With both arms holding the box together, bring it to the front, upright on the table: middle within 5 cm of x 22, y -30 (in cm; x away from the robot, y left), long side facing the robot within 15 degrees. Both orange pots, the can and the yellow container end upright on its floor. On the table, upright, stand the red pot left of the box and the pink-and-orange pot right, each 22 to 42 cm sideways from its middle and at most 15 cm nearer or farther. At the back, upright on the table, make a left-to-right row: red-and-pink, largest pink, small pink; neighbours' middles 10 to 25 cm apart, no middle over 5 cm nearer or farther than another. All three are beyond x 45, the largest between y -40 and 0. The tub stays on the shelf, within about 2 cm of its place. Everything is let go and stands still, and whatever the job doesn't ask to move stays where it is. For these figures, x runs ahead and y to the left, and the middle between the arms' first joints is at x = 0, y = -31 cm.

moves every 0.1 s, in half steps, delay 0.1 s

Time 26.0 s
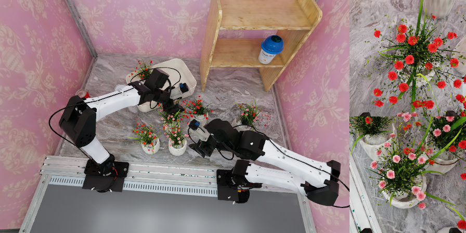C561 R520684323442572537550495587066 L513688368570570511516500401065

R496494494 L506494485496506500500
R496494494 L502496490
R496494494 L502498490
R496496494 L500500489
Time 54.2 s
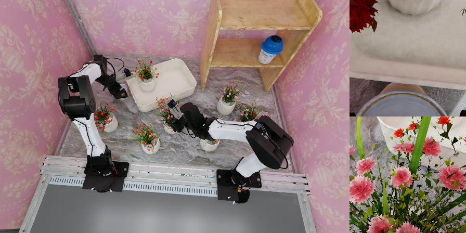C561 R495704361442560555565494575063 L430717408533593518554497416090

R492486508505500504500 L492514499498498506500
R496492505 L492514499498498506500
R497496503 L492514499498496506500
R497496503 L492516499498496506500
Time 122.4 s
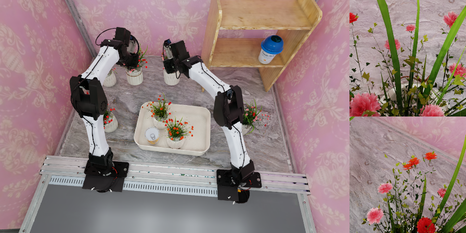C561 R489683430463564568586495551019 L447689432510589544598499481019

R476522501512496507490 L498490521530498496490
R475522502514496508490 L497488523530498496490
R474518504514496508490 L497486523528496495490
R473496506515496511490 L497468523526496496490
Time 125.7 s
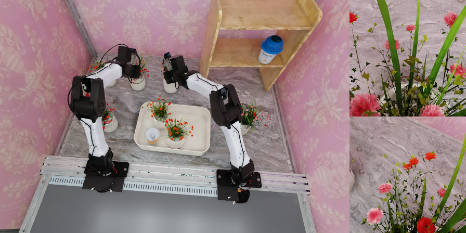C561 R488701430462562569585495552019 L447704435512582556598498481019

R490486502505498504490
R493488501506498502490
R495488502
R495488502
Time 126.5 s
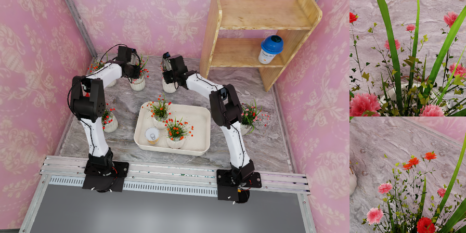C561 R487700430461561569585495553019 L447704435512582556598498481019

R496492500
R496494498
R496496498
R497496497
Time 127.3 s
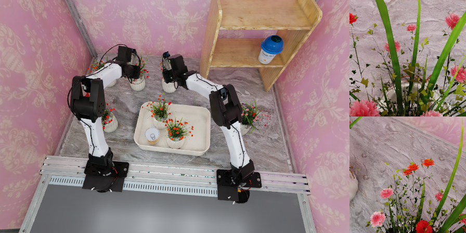C561 R486698431459558571585495553042 L446705434511583555598499482041

R504510491494500498500 L506494507
R505514489493500497500 L508494508
R506518487492500494500 L509492510506502496500
R506520485490500493500 L509492510506502496500
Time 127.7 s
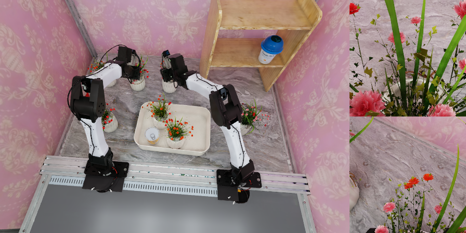C561 R485697432458555572585495553057 L446705433509584554599500483056

R525484456490500493500 L506452487506502496500
R543450429490500493500 L502412466506502496500
R575422410489504495500 L478388445504498495500
R594394412493508497500 L459384434504494495500
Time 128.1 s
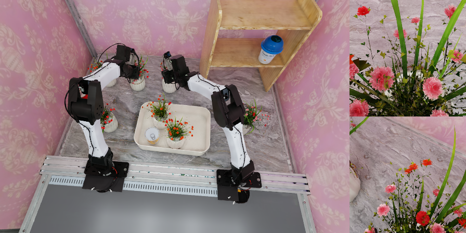C561 R488695427459557571585495553057 L445698430509583555599501483056

R600418423493510497500 L443424436500490496500
R602464435487512494500 L441470440493490497500
R604508440481514489500 L446502444488490497500
R581536452477512488500 L467514460488494497500
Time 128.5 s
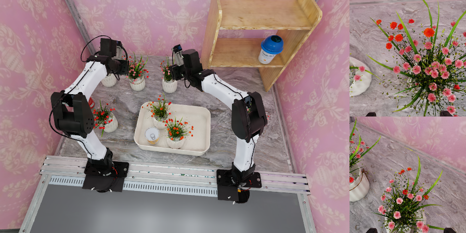C561 R500675417459551575586495550057 L434682421505581559600501491056

R579532447478512491500 L466512462493494497511
R585520445482514492500 L462506462497492497511
R599514438482516492500 L450508455498488495506
R583508449485514496500 L461502468500490496500
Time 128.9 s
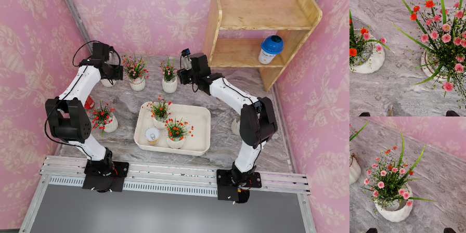C561 R510676411464556575588495547057 L426684413501584554600501498066

R583510449485514496505 L462504471500490496507
R585520445483516495505 L461508468500490496507
R595526436479518493500 L448512458498486495500
R580522445481516494500 L461508468498488495500
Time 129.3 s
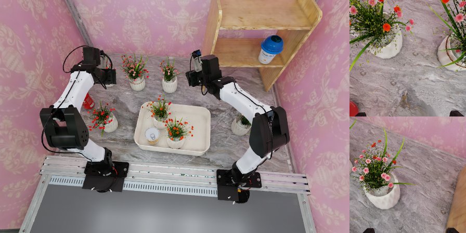C561 R521673406468556577591495541062 L416684405496584553600501506072

R580520445480516496500 L462504471500488496507
R584524442480518496500 L461508468500488496507
R596530434478520495500 L448514458498482495500
R580528441478518495500 L461510470500486496500
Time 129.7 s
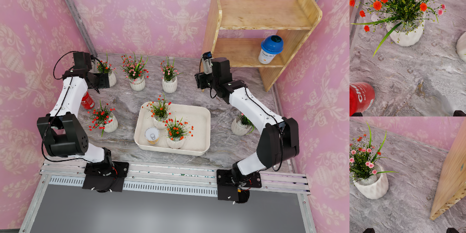C561 R532670400473556578593495535062 L407685398491585552599501516079

R578526440479520498500 L462508473500486496507
R581528439477520497500 L459510469500484496507
R590534432476524496500 L449512461498480495500
R578532440477520497500 L459508469498484495500
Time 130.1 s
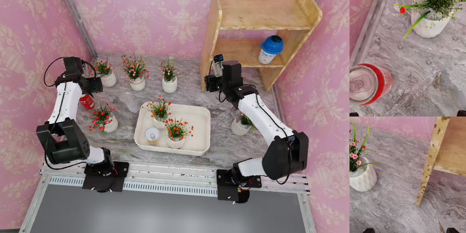C561 R542668395480557580596495528062 L398686391485586550596501527085

R566534441477518497505 L466506477500486496507
R560540447477518499505 L473510482500490496507
R556542450477518499500 L475512483501490494500
R551540452477516499500 L480508487501492494500
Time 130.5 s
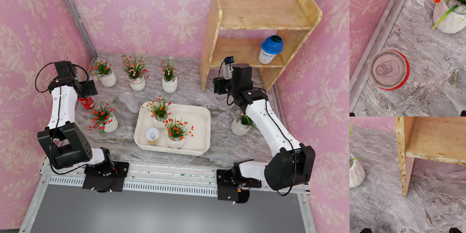C561 R551666390486557581598495521066 L391686386481586547593501536091

R543538455478514499500 L485506494502494494500
R538538457479514498500 L491506496502496494500
R534540460478512499500 L492508499
R534540462478512499500 L494506499502498494500
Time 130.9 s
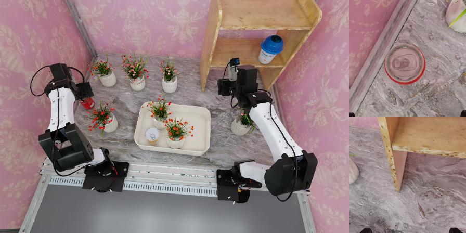C561 R555665387489558581599496517066 L387687382478586545591501541091

R535540463479512498500 L495506502502498494500
R532540461478512499500 L495506502502498494500
R527538464480510500500 L497506503
R522540468481510498500 L501506507
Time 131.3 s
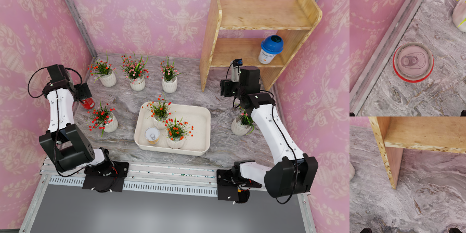C561 R558665386491559581599496514066 L385687381477587544590501544091

R519540471481508498500 L505506509
R516542472481508498500 L506504511502504494500
R516540472481508498500 L506504511502504494500
R516540472481508498500 L506504511502504494500
R516538472481508498500 L505504513502504494500
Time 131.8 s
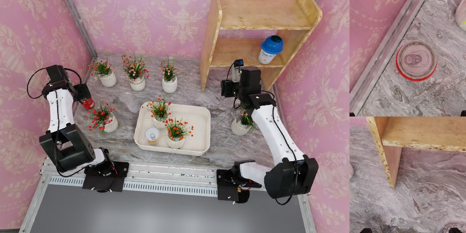C561 R559665385492559580599496513066 L384687380477587544589501545091

R516538472481508498500 L507504514504504495500
R516538472481508498500 L505504513
R516538474483508499500 L505504513
R516536474483508499500 L505504513
R515534476483506499500 L505504513
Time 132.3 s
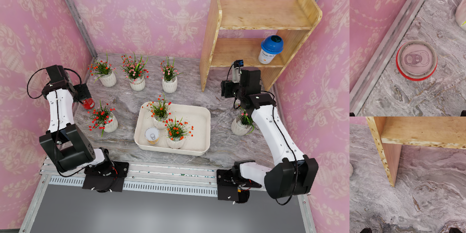C561 R559666385492560580599496513066 L384687380477587544589501545091

R514528478486506498500 L505504513
R513526480486506498500 L503504512
R512526481487506499500 L503502512
R512526481487506499500 L502502510
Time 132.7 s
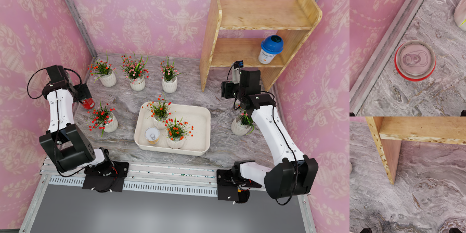C561 R559667384492561579599496513066 L385687380477587544590501545091

R512524481487504499500 L501502509
R512524481487504499500 L501502509
R512524481487504499500 L501502509
R511524481487504499500 L501502509
R511524481487504499500 L501502509
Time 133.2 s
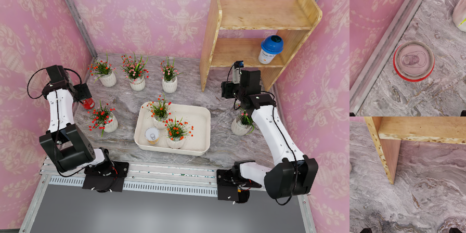C561 R560667384493561579599496512066 L385687381478587545590500544091

R509522484489504500500 L499502506
R508520486491504501500 L500502504
R508518486491504501500
R508518486492504499500
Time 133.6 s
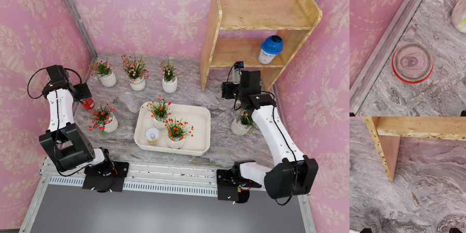C561 R560668383493562578599496512066 L385687381478586545590499544091

R508518486492504499500
R508518486492504499500
R507518488492504499500 L494526519
R507518488492504499500 L488550534
R507516490492502499500 L486558538
R507514490494502499500 L486562542
R506512492494502499500 L484548548505502504500
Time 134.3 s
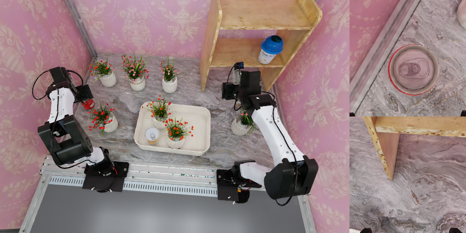C561 R560668383494563577599496511066 L383695385480588543590499544091

R506512492494502499500 L482544547505502504500
R504510491494502499500 L488528534505502504500
R504510491 L492522529505502504500
R503510493 L493518525505502504500
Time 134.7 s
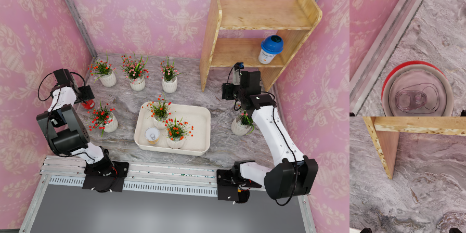C561 R560669383494564577599496511066 L381703390480588543590499544091

R505508493 L493522525
R505508493 L498526521
R505508493 L499522517
R505508493 L500518515
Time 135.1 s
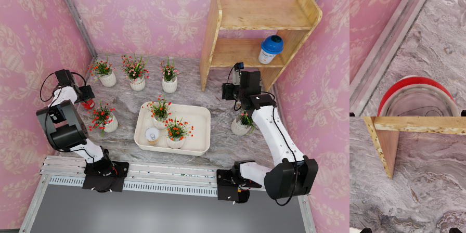C561 R560669382494564577599496511066 L379706393479587545590499544091

R505508493 L498516514
R505508493 L499516513
R502508494 L502518512
R502504496 L502514510
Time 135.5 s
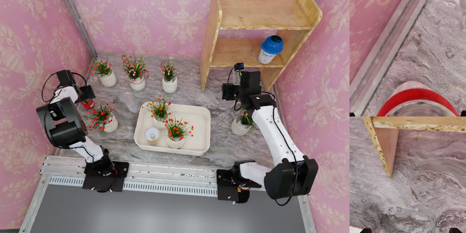C561 R561669382494565576599496511066 L379709395479587545590499544091

L504510506
L504506502
L504504500
L504506500
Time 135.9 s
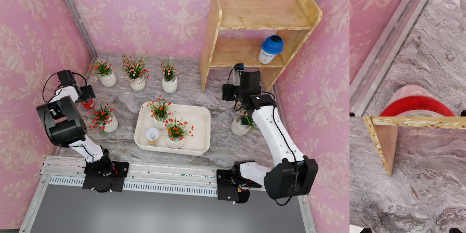C561 R561670382494565575599496511066 L378709396479586546590499544091

L504506500
L504506500
L504506500
L504506500
L504506500
L503506499
L503502499
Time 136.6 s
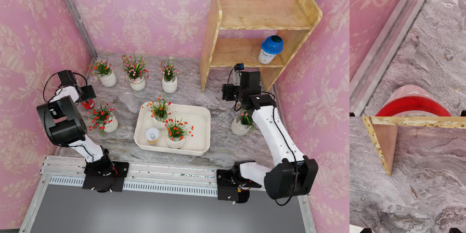C561 R561670382495566575599496510066 L379710396479586546590499543091

hold
hold
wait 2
L499500497500500500460
L499500497500500500460
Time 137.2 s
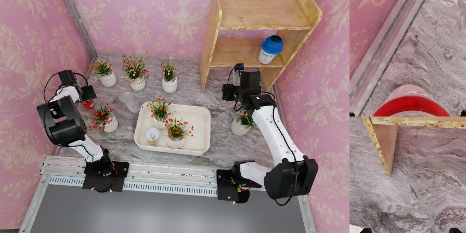C561 R561670382495566575599496510066 L379710396479587546590499543082

L499500497500500500460
L496500498500500500460
L498500499500500500460
L498500499500500500460
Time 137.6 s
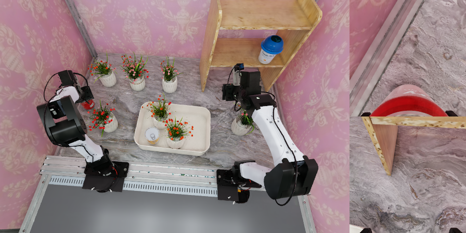C561 R561670382495566575599496510066 L379710396480587546590499543064

L500450500
L498402499
L498356499
L494314508509500504490
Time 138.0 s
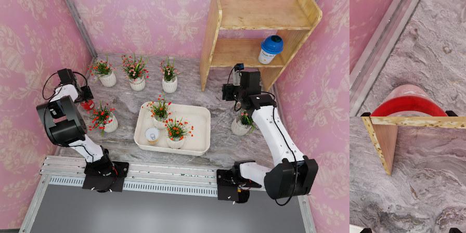C561 R561670382495566575599496510066 L380708395482589541590499543064

L493342510514500508490
L499344502512500507490
L504350491506500502490
L534346486506508502490
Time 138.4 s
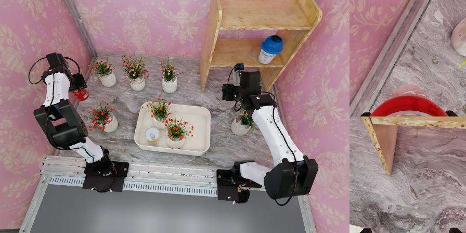C561 R561670382495566575599496510066 L379687397481588543590499543064

L563346486509516504490
L589400475506522502490
L598434464502524501490
L592448463506522502490
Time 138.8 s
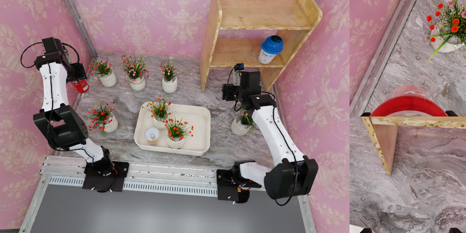C561 R561670382495566575599496510066 L389671396485589544594499535064

L564454473509516504490
L560462476512516503490
L564464477512518503490
L577464477514522504490
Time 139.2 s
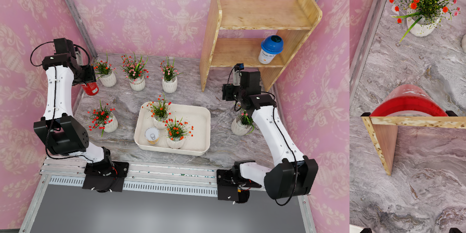C561 R561670382495566575599496510066 L402670391491590543597499523064

L564460484514520504490
L562460483516520503490
L564462484514522502490
L576466480514526502490
